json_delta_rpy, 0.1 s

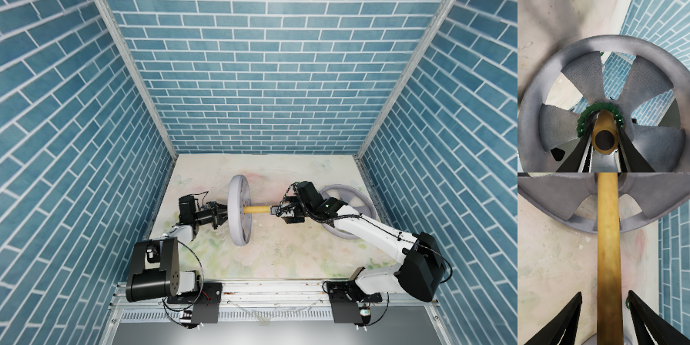R 279 -43 157, 40 50 -77, 87 5 49, 59. L 286 180 138, 38 -90 -20, 57 6 82, 29. Camera -109 75 879, 63 -2 -77, -1 -100 1

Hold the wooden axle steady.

{"right": {"position": {"x": 3.3, "y": -6.4, "z": 9.4}, "rotation": {"roll": 1.1, "pitch": 2.3, "yaw": -4.5}, "grip": 0.65}, "left": {"grip": 0.00}}
